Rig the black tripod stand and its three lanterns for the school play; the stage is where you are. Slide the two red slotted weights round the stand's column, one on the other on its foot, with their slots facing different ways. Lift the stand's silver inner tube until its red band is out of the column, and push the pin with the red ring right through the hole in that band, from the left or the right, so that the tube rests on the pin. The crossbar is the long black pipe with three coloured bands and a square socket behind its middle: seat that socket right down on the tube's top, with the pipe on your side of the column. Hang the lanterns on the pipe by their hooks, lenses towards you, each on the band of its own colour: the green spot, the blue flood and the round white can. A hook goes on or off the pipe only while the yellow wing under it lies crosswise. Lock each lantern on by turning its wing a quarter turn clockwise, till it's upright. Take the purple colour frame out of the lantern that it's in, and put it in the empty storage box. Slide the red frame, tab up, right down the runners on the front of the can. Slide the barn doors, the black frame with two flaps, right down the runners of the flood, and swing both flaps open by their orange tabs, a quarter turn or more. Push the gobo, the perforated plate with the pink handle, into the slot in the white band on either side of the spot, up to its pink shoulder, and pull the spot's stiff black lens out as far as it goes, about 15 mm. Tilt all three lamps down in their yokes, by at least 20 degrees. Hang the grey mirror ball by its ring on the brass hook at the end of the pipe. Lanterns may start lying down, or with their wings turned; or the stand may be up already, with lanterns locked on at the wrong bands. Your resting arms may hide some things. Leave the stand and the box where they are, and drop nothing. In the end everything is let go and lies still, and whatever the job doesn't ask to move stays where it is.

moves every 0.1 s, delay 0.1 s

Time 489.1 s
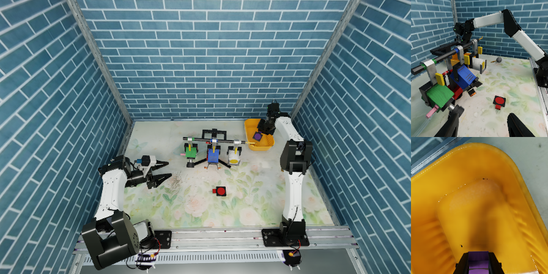C550 R592706430492589545588527462021 L465660336594511533533500406055

R501520499497502503500
R501518498497501503500
R501516497496501503500
R501514497496501503500
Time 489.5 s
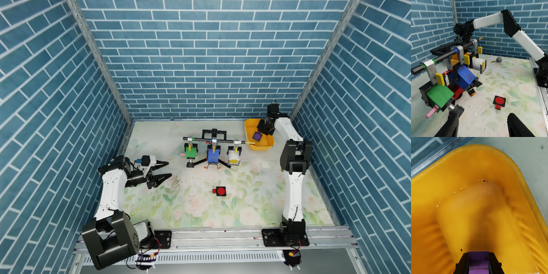C550 R592707431492588546588528462021 L465660336594511533533500406055

R501513497497501503500
R501511497497501503500
R501510497497502503500
R501510497497502503500
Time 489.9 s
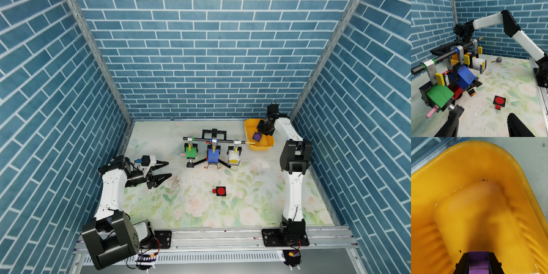C550 R592708431492589546588528462021 L465660336594511533533500406055

R501510497497501503500
R501510497497501503500
R501510497497501503500
R501510497497501503500
R501510497497502503500
R501510497497501503500
R502509497497501502500
R502507497497501502500
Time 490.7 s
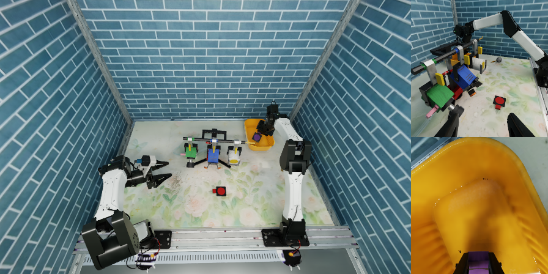C550 R592709431491589545588528462021 L465660336594511533533500406055

R502505497498501502500
R502504497
R502503497
R502503497
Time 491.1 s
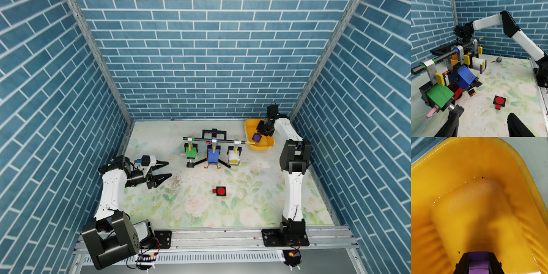C550 R592710431490589545588529462021 L465660336594511533533500406055

R502503497
R502503497
R501503497
R501503497
R502503497
R502503497
R502503497
R501502498499501501516
R500500499500500500516
R500500499500500500510
hold
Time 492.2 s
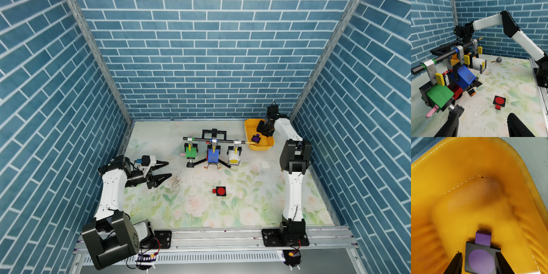C550 R592710430490589544588529462036 L465660336594511533533500406055

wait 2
R500491498
R500483496
R501472492
R502462489
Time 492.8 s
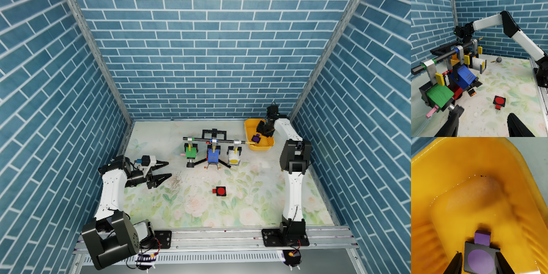C550 R592710430490590543588528461036 L465660336594511533533500406055

R503451487
R504441486504500500500
R504441488505500500500
R504448490505500500500
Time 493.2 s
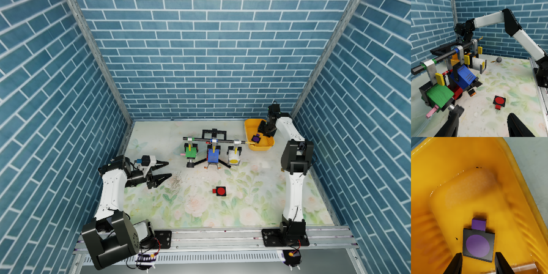C550 R592705426490591541588527460036 L465660336594511533533500406055

R502462494504500500500
R501473495
R500478497
R500477498503499500500
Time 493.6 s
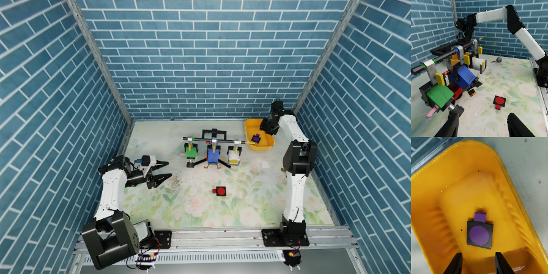C550 R593699424490590542587528460036 L465660336594511533533500406055

R500477499503499500500
R500477499504499500500
R500477500504499499500
R501479500504499499500
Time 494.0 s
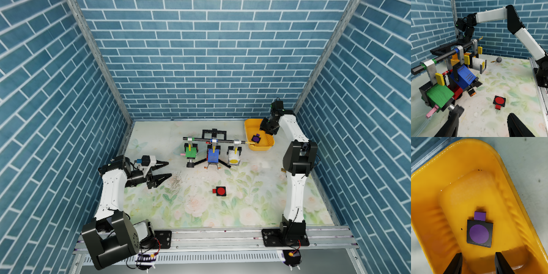C550 R593699424490590541587528460036 L465660336594511533533500406055

R501478500504499499500
R500478500504499499500
R501479500504499499500
R501478500504499499500
R500478500504499499500
R501478500504499499500
R501479500504499499500
R500479500504499499500
R500478500504499499500
R500500500500500500500
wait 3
R500494500501500500500
R500483500503499500500
R501478500504499499500
R501478500504499499500
R501479500504499499500
R501479500504499499500
R501479500504499499500
R501479500504499500500
R501479500504499499500
R500480500503499499500
R501480500503499500500
R501481500503499500500
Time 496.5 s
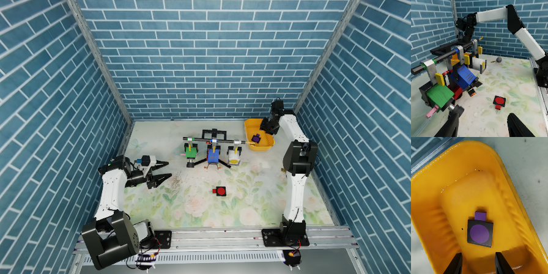C550 R593698424490590542587528460036 L465660336594511533533500406055

R501484500503499499500
R500485499
R500485499
R500485499
R501485499
R501485499
R500486499
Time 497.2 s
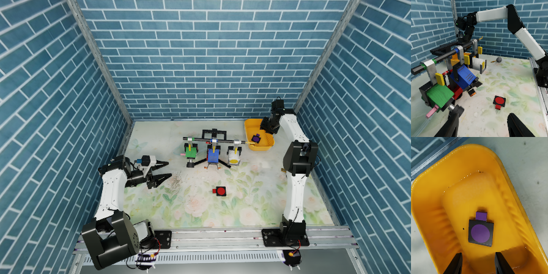C550 R593697424490590543587528460036 L465660336594511533533500406055

R501488499
R500490499
R500490499
R500490499
R500490499
R500490499
R501490499
R500491499
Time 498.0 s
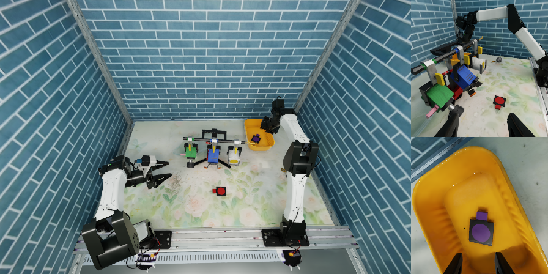C550 R593696424490590543588528461036 L465660336594511533533500406055

R500493500
R500496500
R500497500
R500498500
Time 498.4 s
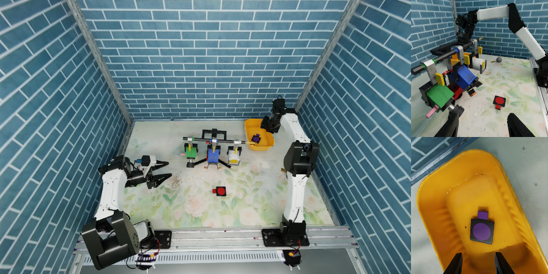C550 R593694424490589544588529461036 L465660336594511533533500406055

R500498500
R500498500
R500498500
R500498500
R500498500
R500498500
R500498500
R500498500
R502498496
R504499491
R509502479500500500505
R514504471500500500505
R521506458494493493508
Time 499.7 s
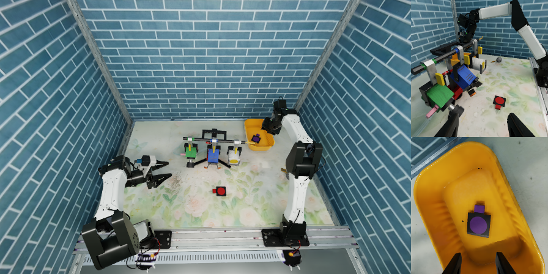C550 R594694419490590542588528461039 L465660336594511533533500406055

R524506451489486487506
R524508447481476481508
R523514439473469478505
R523517434466464479507
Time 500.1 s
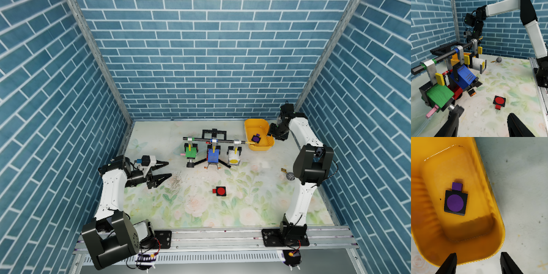C550 R601693405496594533595514472049 L465660336594511533533500406055

R525515432463461481505
R526514432461460486507
R526519430457459490505
R525523428459464494507
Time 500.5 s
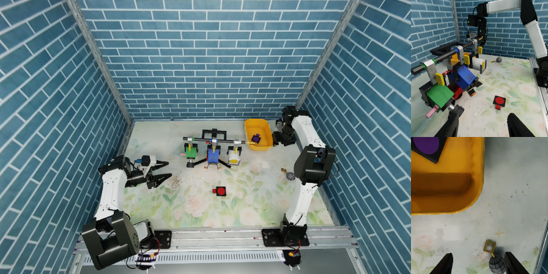C550 R608691388507599507599493507058 L465660336594511533533500406055

R524523427462468497505
R522521430472479499506
R521514435481487500500
R516513453491493500500
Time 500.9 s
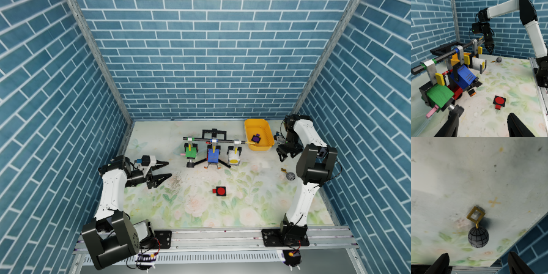C550 R616697369512597479593496536066 L465660336594511533533500406055

R513518472497496500500
R507524486497497500500
R504526492496498500500
R502518495497498500500
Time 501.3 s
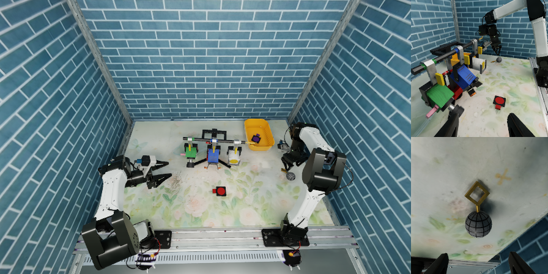C550 R620700360513597477592497539066 L465660336594511533533500406055

R502513494496499500500
R501510493495500500500
R501508492495500501500
R500508491494500501500
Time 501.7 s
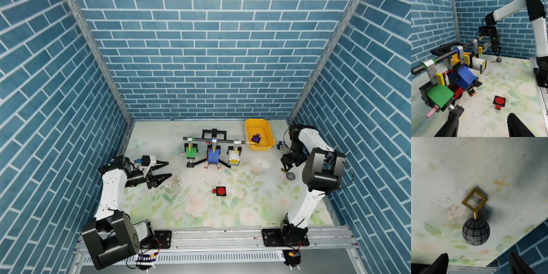C550 R620702361514597479591496541066 L465660336594511533533500406055

R500508490494500501500
R500508490494500501500
R500508490494501501500
R499508490494501501500
R499508490494501501500
R499508490494501501500
R499508489494501501500
R499508489494501501500
R499507490494501501500
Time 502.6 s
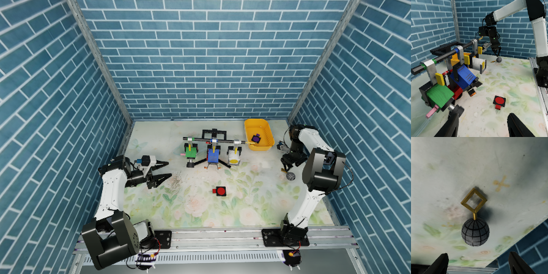C550 R620703361514597479591496541066 L465660336594511533533500406055

R500506492495501501500
R500506492495501501500
R500506492495501501500
R499506492495501501500
R499506492495500501500
R499506492495500501500
R499506492495500501500
R499506492495500501500
R499506492495500501500
R499505493495500500500
R500504495496500500500
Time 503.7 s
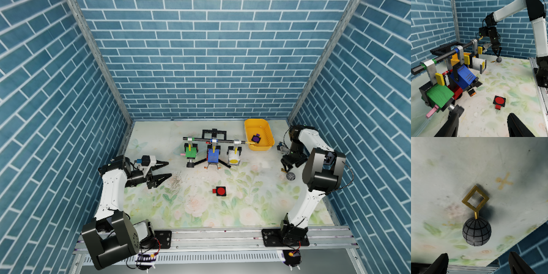C550 R620703360513597478591497541066 L465660336594511533533500406055

R500504497497500500500
R500504498
R499504498
R499504498
R499504498
R499504499
R500504499
R500503499
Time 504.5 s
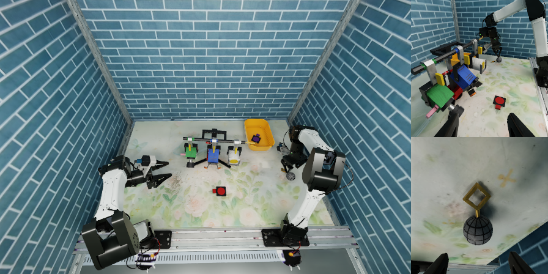C550 R620703359513596476591497541066 L465660336594511533533500406055

R500502499
R499502499
R499502499
R500502499
R500502499
R500502499
R499502499
R501508497499501503500
R504514495499502506500
R505521494499502507500
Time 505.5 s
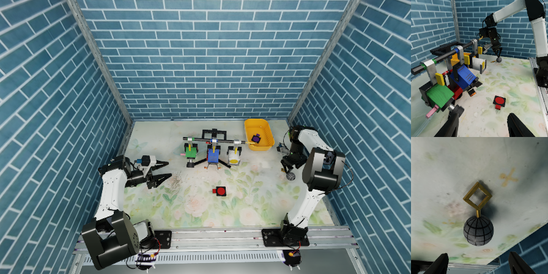C550 R621704358513596475591499540066 L465660336594511533533500406055

R504525497501502507500
R500522501502500505500
R498517504503499503500
R498510508504499502500
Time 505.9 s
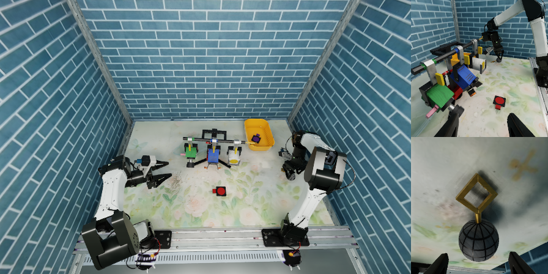C550 R623711354508595471592504538066 L465660336594511533533500406055

R498506508504500502500
R498504507503500502500
R498503506502500502500
R498503505
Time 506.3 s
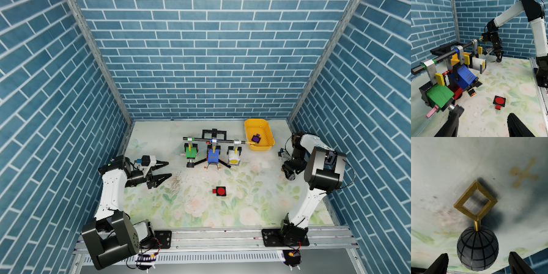C550 R623712355508596473592504539066 L465660336594511533533500406055

R498503505
R498502505
R498502505
R498501505
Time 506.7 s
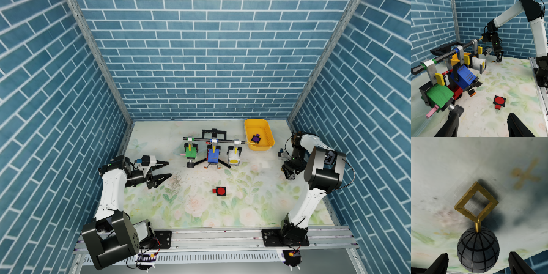C550 R623712355507596472592504539066 L465660336594511533533500406055

R499501504
R499501504
R499501504
R499501504
R499501504
R499501503
R499500503
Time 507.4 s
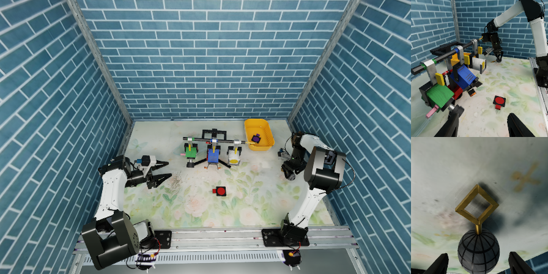C550 R622713355506596473592505539066 L465660336594511533533500406055

R500500502
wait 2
R500503501
R500506500
R501508499
R500510497
